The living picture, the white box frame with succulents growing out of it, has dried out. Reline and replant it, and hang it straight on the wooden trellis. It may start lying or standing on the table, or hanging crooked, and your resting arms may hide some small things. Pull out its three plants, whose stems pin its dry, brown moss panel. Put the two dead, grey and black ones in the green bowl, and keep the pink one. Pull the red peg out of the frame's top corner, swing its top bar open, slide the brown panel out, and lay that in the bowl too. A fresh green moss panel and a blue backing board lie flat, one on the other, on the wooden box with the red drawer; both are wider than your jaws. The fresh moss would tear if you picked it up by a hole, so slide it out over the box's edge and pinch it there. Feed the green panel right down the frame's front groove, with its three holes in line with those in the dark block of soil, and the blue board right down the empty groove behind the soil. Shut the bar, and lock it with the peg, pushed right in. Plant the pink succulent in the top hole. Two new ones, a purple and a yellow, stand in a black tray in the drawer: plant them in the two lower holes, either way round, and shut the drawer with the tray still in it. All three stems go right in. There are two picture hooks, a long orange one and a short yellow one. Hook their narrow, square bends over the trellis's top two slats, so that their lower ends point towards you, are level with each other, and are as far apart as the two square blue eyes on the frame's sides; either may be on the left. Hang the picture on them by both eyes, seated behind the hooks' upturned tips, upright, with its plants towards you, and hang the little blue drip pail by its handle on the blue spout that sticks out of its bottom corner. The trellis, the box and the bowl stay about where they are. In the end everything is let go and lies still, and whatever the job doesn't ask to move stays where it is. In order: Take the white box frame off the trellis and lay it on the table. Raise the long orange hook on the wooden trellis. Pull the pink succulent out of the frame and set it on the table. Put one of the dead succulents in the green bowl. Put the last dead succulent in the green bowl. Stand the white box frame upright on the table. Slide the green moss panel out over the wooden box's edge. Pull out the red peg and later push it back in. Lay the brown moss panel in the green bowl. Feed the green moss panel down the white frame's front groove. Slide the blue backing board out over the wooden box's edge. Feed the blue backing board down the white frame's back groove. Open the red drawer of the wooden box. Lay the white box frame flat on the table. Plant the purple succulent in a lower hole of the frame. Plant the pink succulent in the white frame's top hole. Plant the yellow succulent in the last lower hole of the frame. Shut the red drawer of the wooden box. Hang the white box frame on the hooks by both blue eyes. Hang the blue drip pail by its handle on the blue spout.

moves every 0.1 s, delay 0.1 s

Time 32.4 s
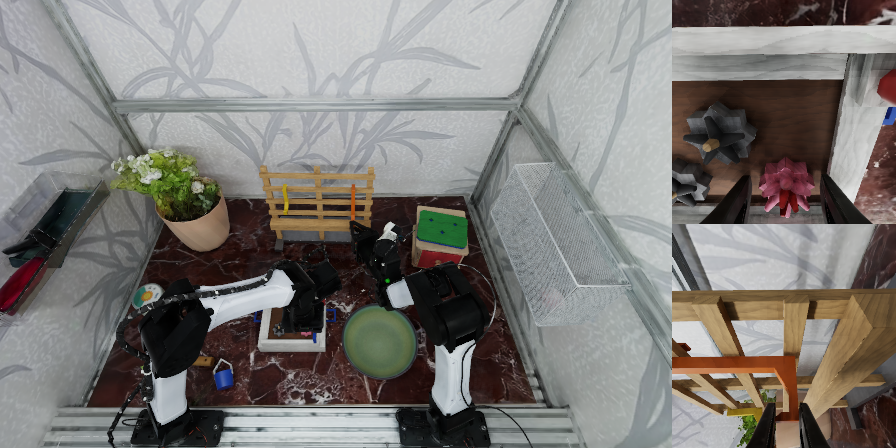C550 R508683403460505591503600496014 L475713335500600499600500500047

R499483498
R499483498
R499483498502500502490
R499484499503500502490
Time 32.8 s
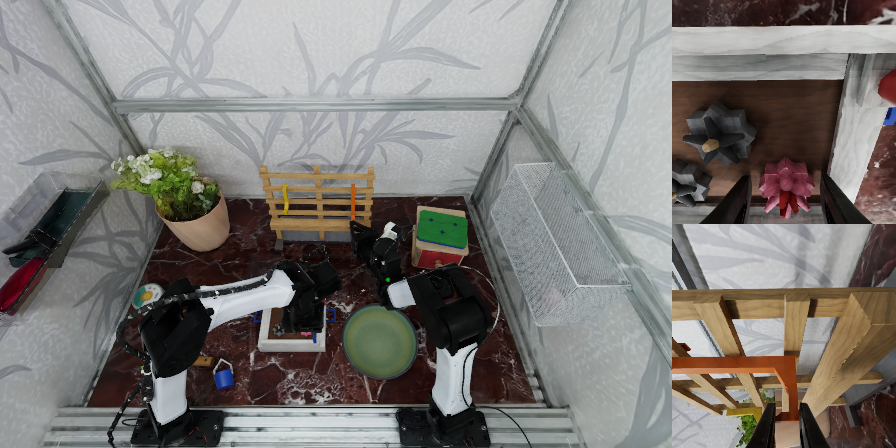C550 R508683403459506591503600494014 L475713335500600499600500500047

R499484499503500502490
R499483499503500502490
R499484499503500502490
R499484499503500502490
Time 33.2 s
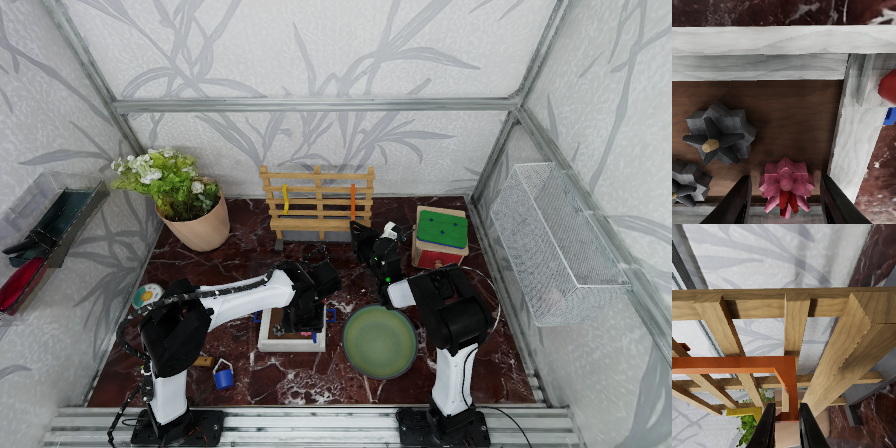C550 R508682403459506591503600494014 L475713335500600499600500500047

R499486499503500502490
R499493499
hold
hold
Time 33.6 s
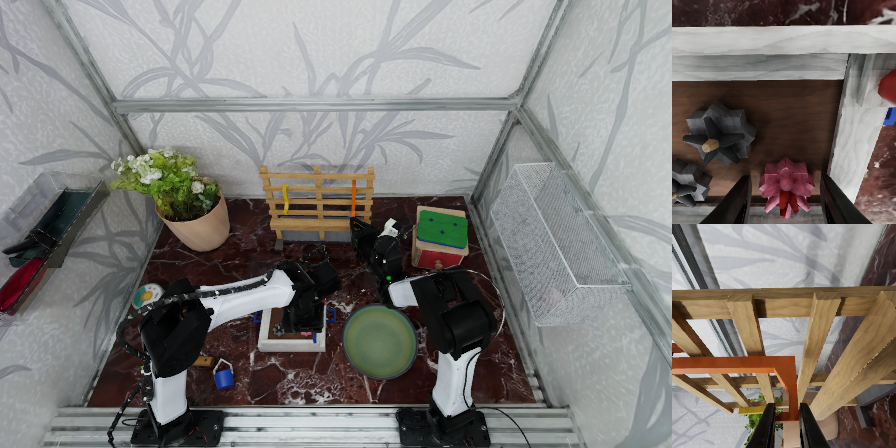C550 R507678403459503591501600497014 L475713335500600499600500500047

hold
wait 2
R500500497 L500499500500500500460
R500499494 L500499500500500500460
R501499490 L500499500501500500465
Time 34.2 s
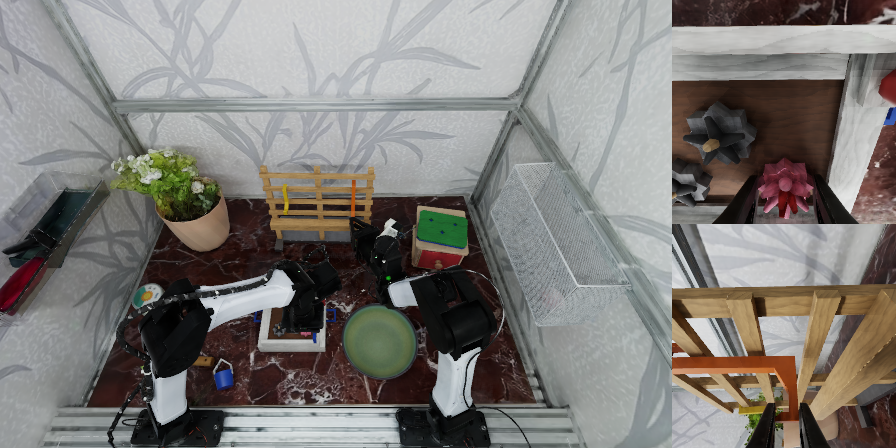C550 R507678403459503591501600497014 L475713335499600499600501500037

R502500486500499500490 L500499500501500500465
R503500481499498499490 L500499500501500500465
R503500479
R502490478499499500490 L500493500502500499490
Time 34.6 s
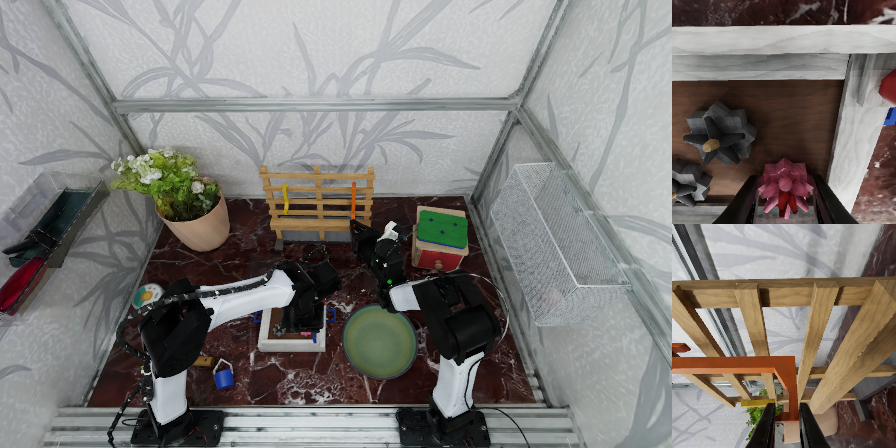C550 R508677399459503591501600497014 L475713335499600499600501500037

R501482479498500500490 L499487501503500497490
R502474484497502500490 L497476502502500499490
R505473488495504499490 L494466504502500500490
R506488497493504498490 L482466509506500501490
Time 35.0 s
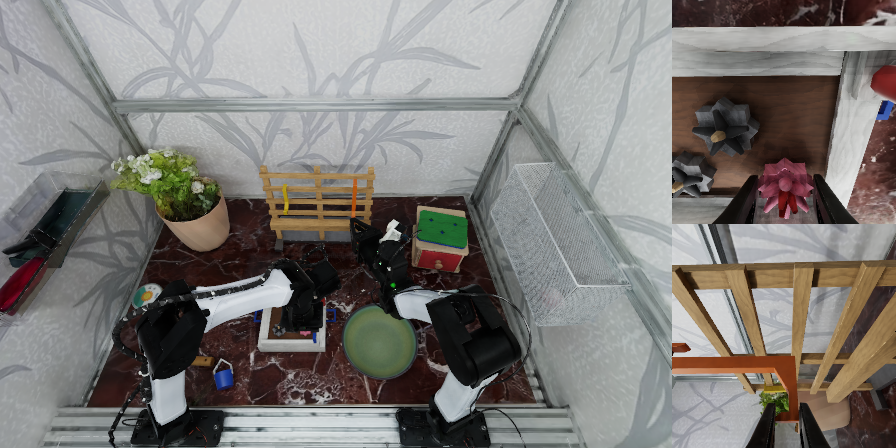C550 R508664392459499591499600501014 L475708335500600500600500500037

R505501507492504498490 L470470513511500501490
R505509513492503498490 L458474516514500501490
R504513510493502498490 L466484513512500502490
R504514510494501498490 L467489516513501502490
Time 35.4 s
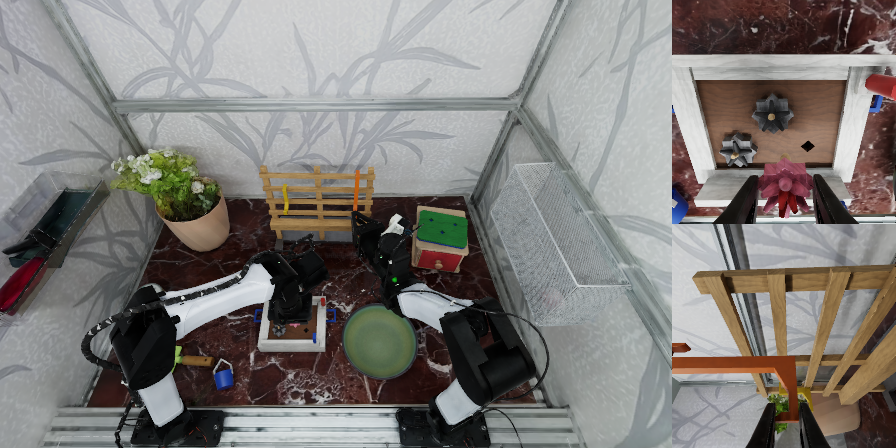C550 R508661394461501592499600498014 L466700338500600509600500502037

R502515510495501498490 L467492518515502501490
R502514512495501498490 L460491520517501501490
R502515511496501498490 L469489521516501500490
R503515509496501498490 L471489523517502499490
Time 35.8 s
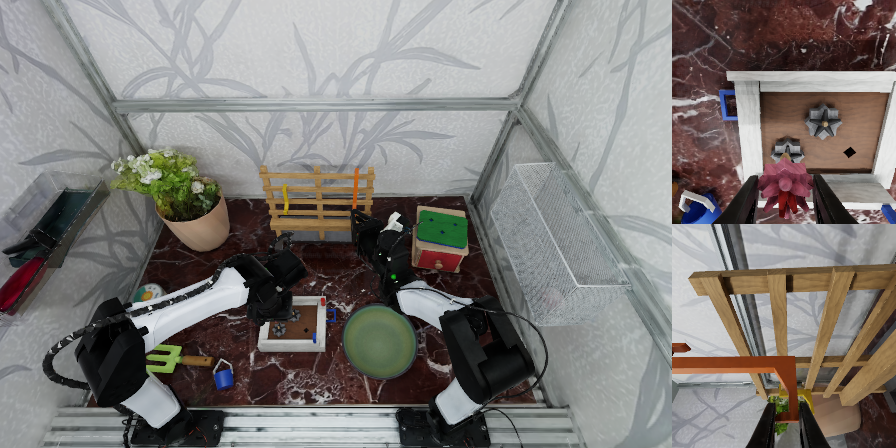C550 R507661395461502592499600498014 L453698341498598521600501501037

R504516507496501498490 L470493524518502500490
R504514507496501498490 L461496525519502500490
R504514507496501498490 L471494523517502500490
R504514506496501498490 L472495525519502500490
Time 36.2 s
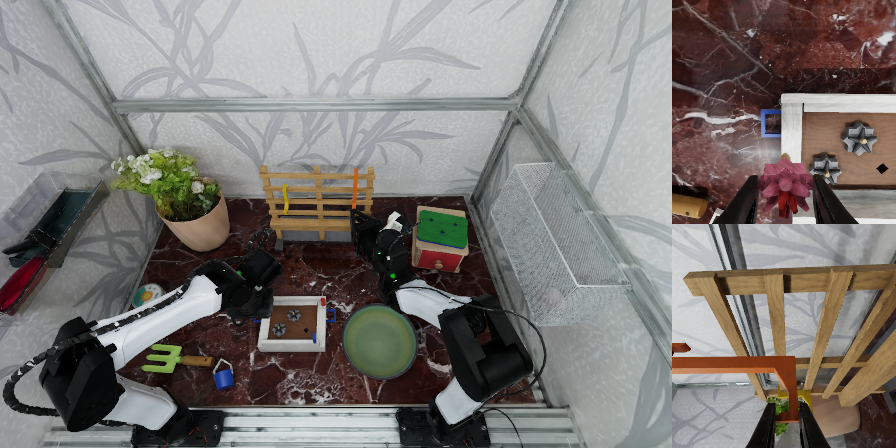C550 R508661396461502592499600497014 L442697344498595531600502502037

R504512505496501498490 L471499527520503500490
R502508502 L464503527521502500490
R500503501 L472499526518502500490
L476499528520503499490
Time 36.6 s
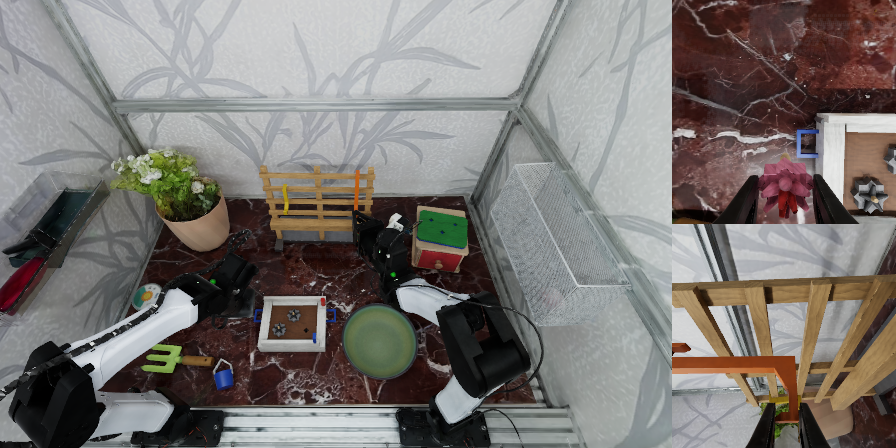C550 R509665397462506592500600494014 L431700347497591542600502503036

L475502529521503499490
L466507529522502499490
L476501526519503499490
L480499529521505498490
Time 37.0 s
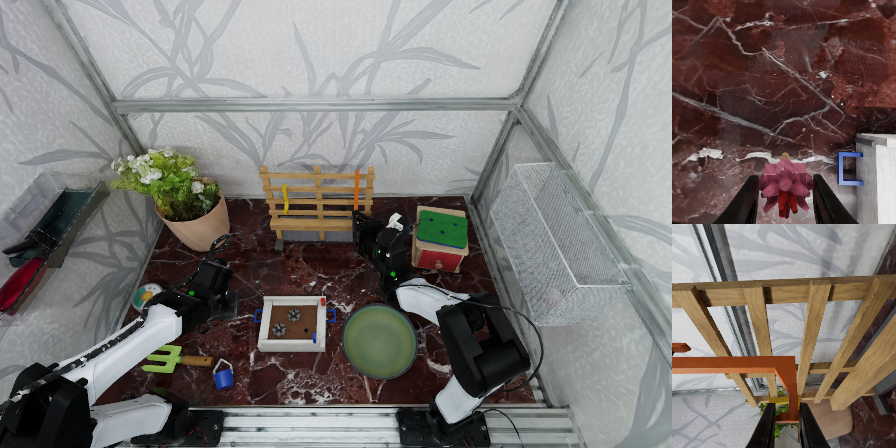C550 R509664397462506592500600493014 L419705352495584553600503504036

L480500531522505498490
L473506531523505498490
L481500528521504499490
L487499528521506499490
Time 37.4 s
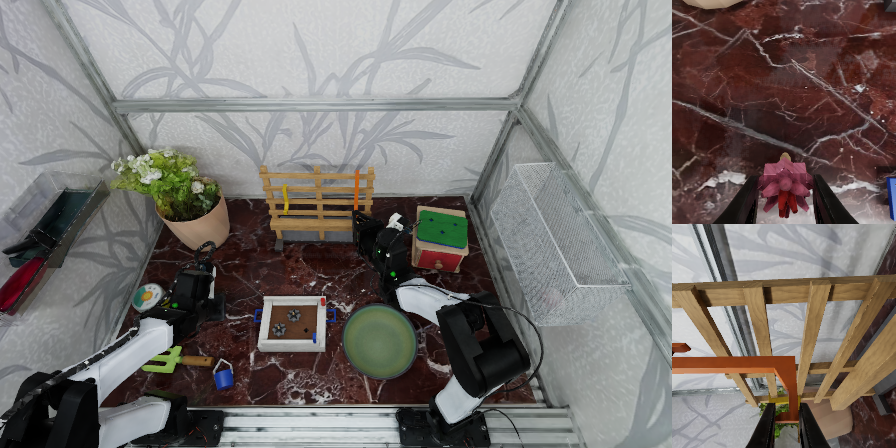C550 R509664397462506592500600493014 L409711354495579561600502505036

L491500528519506499490
L490504524517505499490
L491502521516504500490
L497498520515504500490
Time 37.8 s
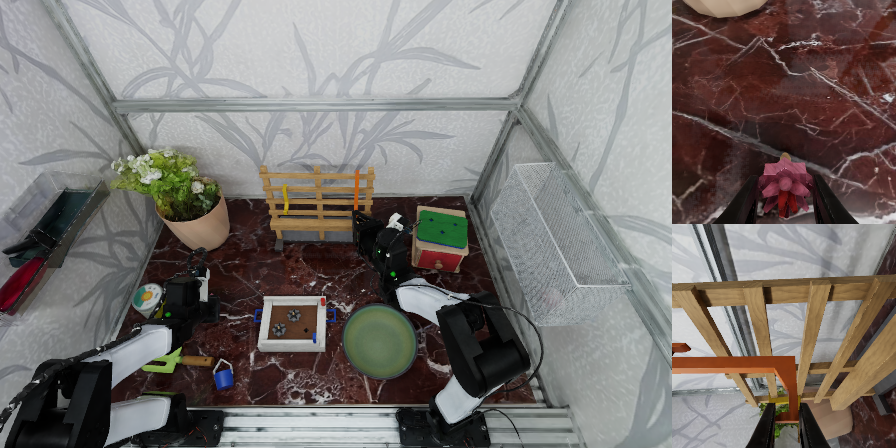C550 R509664397462506592500600493014 L405716357497574567600501503036

L499496519514504500490
L500496517512503500490
L499497514511502500490
L500496512510502499490
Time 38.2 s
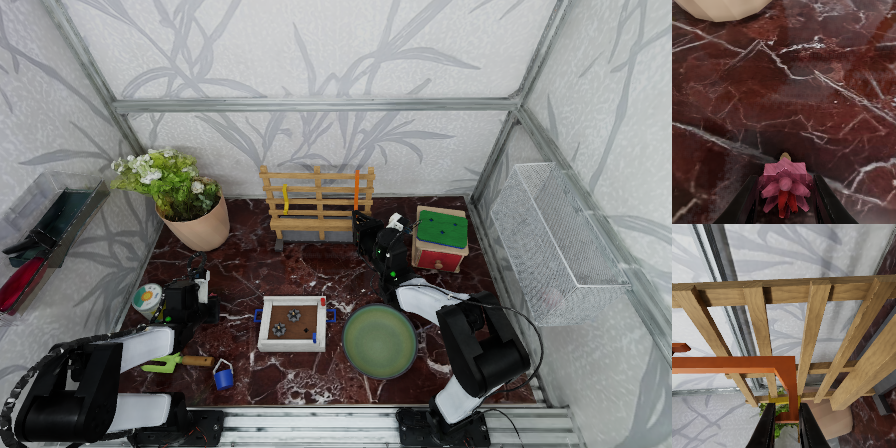C550 R509664397462506592500600493014 L405719360498571571600501501036

L500497510509501499490
L500498509508501500490
L501500508507501500490
L501500506506501500490
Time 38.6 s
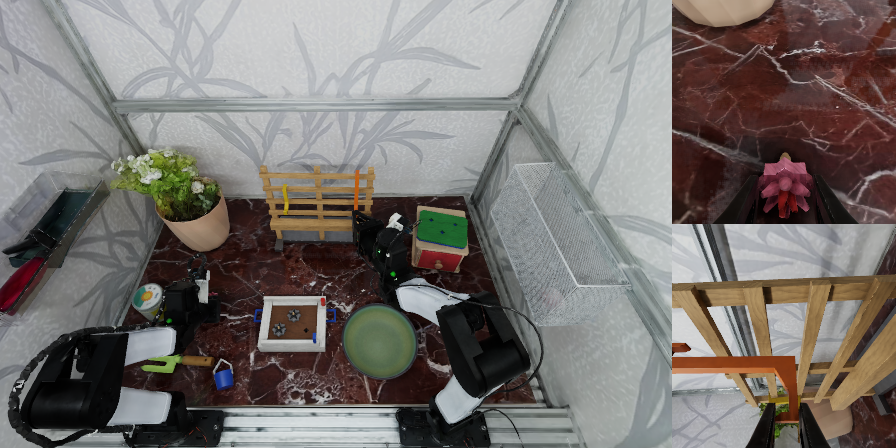C550 R509664397462506592500600493014 L405720362499568574600501501036

L500499503505501500490
L500499502504501500490
L501499501503501500490
L501499501503501500490
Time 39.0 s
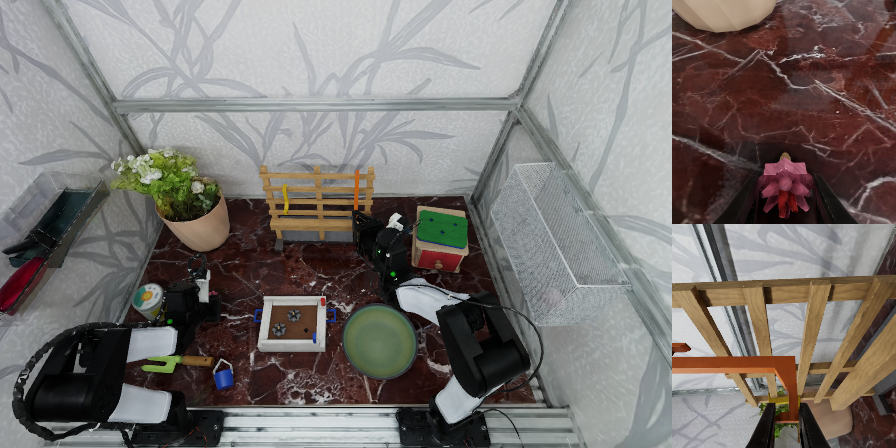C550 R509664397462506592501600494014 L405720362499567574600501501036

L500499501503501500490
hold
L500499502
L501499502
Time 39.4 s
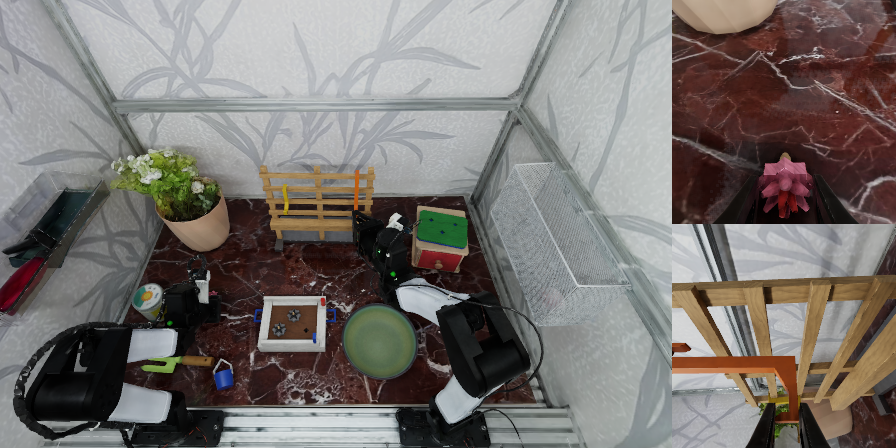C550 R509664397462506592501600494014 L405720362499565576600501500036

hold
hold
hold
R500500504 L500499501500500500520
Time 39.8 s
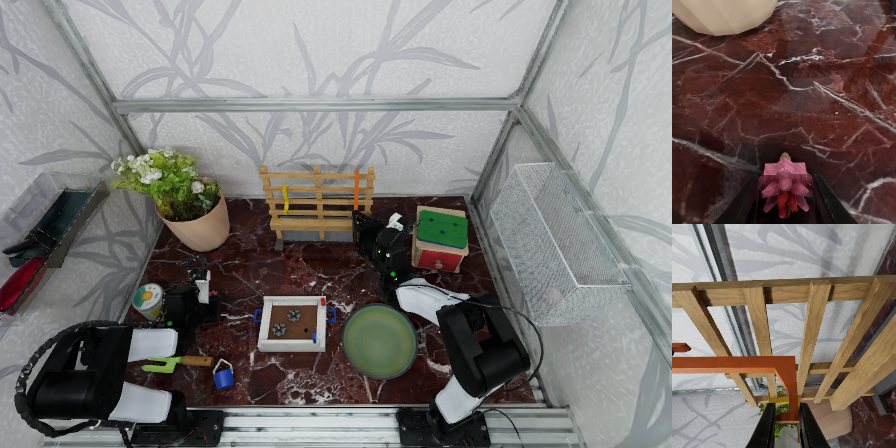C550 R509665397462506592501600494014 L405720362499565576600501500037

R499501508500499500490 L500499500500500500520
R499499511 L500499500500500500519
R500496513501499501490
R502497513 L500490498
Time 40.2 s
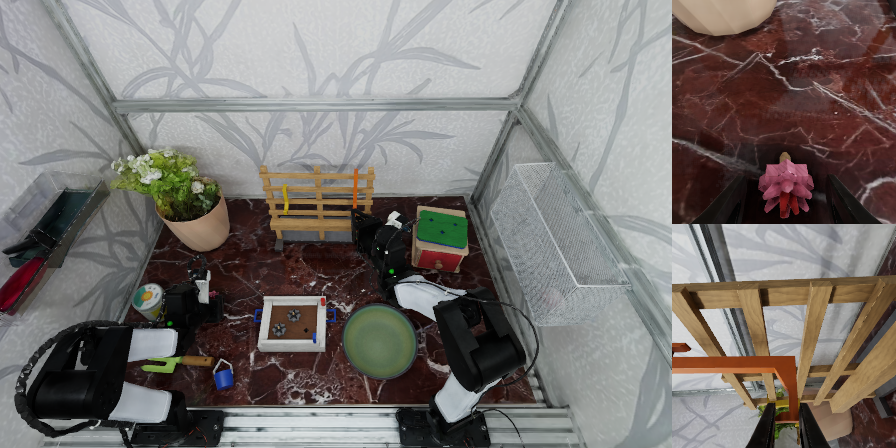C550 R508664400462506592500600494014 L405720362500565576600501500056

R502499512502499501490 L500480496
R502503508 L500470494
R501503504 L500466495
R501500501 L500471495
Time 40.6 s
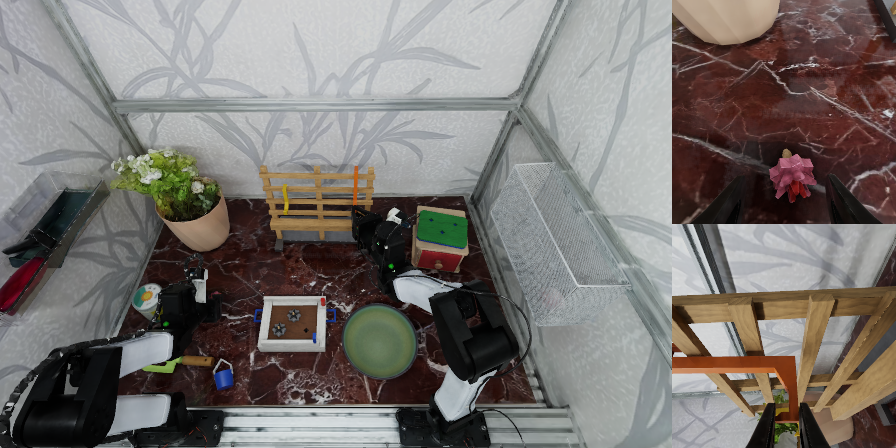C550 R508667403461507592501600493014 L405711361499563578600501500056

R501498500503500502490 L500480494
R502501500503500501490 L500485493497500500500
R502505500 L500487495
R502508499 L500485497
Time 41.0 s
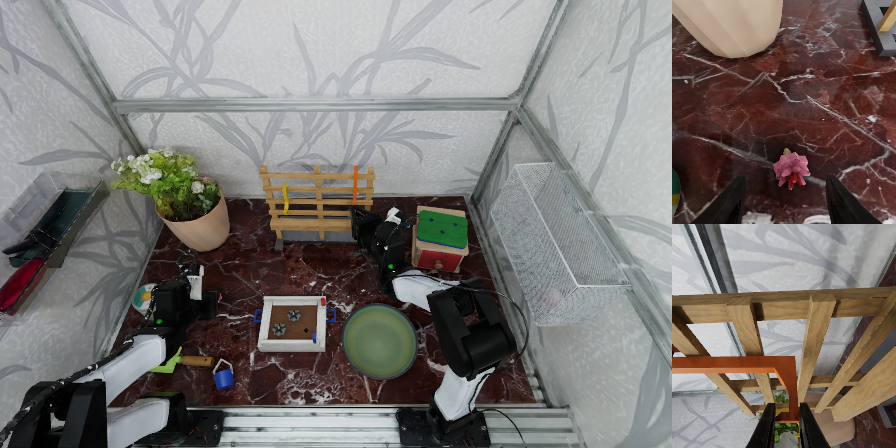C550 R508666403461504592500600495014 L405708359499565576600501500056

R502508499 L500484500
R503511498 L500486502
R503514498498500500490 L500489503
R503516497 L500490504
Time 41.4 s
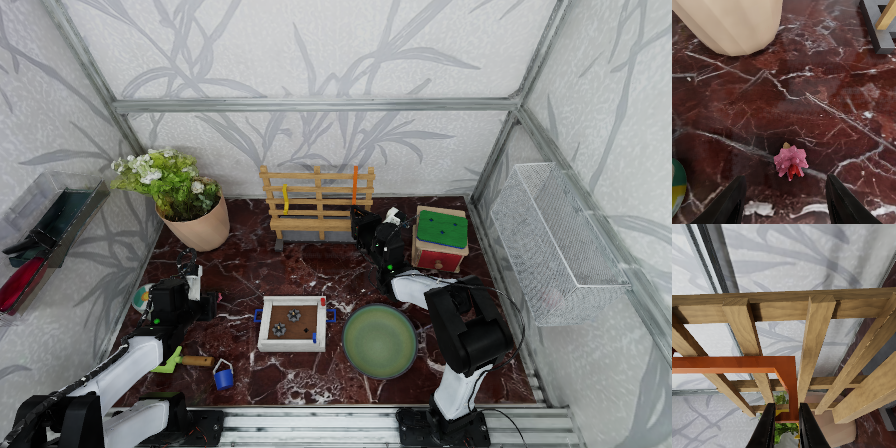C550 R508667404461503592499600497014 L405707357500566575600501500056

R503517497497500499490 L500489505
R503517497497500499490 L500489505
R503515497497500499490 L500489505
R504514497497501499490 L500493503
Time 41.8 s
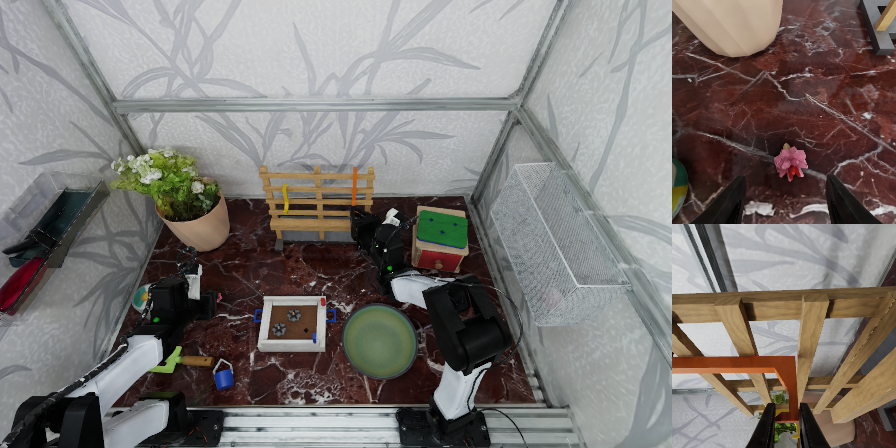C550 R508667404461503592499600497014 L405705358499565576600501500056

R504514497497501499490 L500497501
R504514497497501499490
R503513497497500499490
R503510498
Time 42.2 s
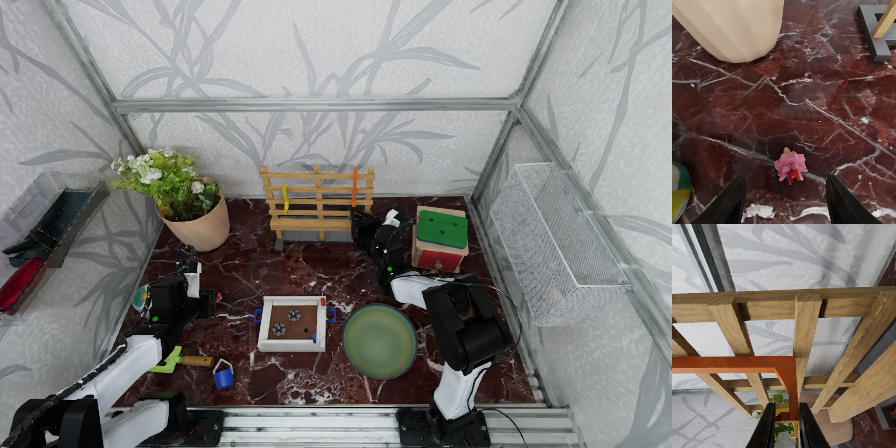C550 R508670403461505592500600495014 L405704359499565576600501500056

R502504499
R502502499
R501502499
R501502500
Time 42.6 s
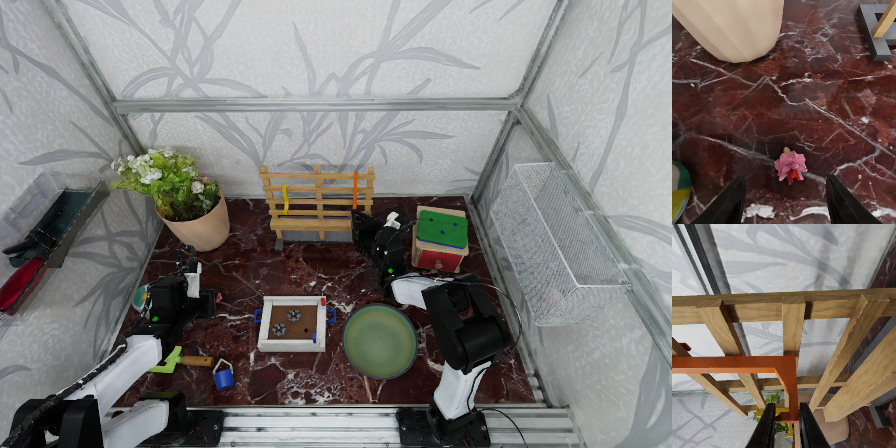C550 R508670403461505592500600495014 L405704359499565576600501500056

R501502500
hold
hold
hold
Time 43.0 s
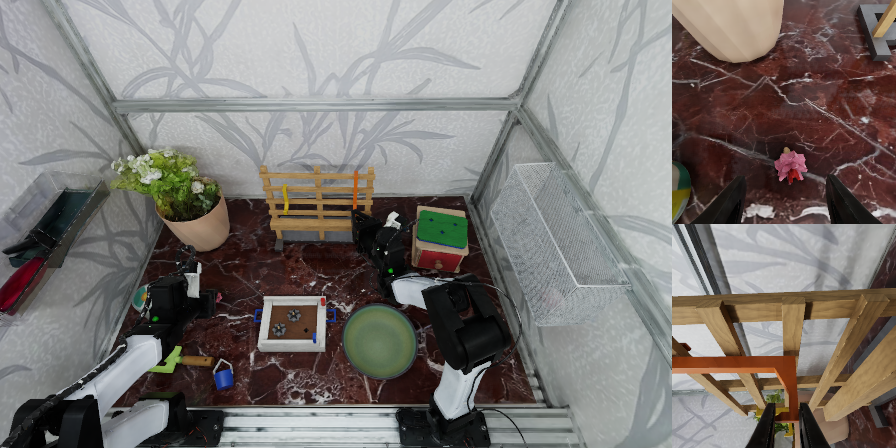C550 R508670403461505592500600495014 L405704359499565576600501500056

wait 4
R500502499499500500520
R500502499499500500520
R500501499499500500517
R499496501
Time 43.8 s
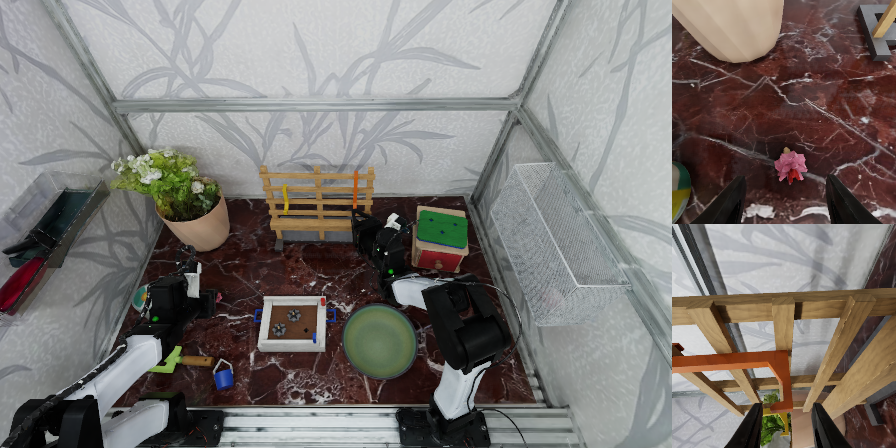C550 R509673402461507592501600493033 L405704359499565576600501500056

R499493501
R499493501
R499493501
R499493501
R499493491
R499493481
R501493473
R504492470
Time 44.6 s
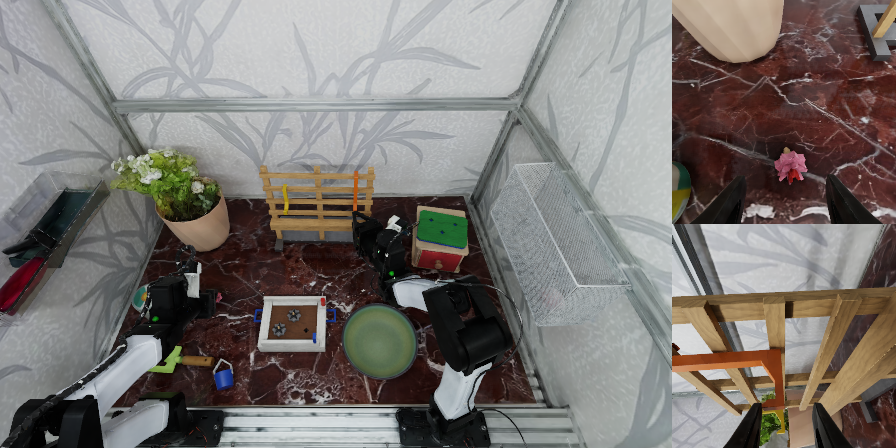C550 R510673399461508592501600492033 L405704359499565576600501500056

R501493474
R500492480
R496492484501498499514
R493494485500496496514
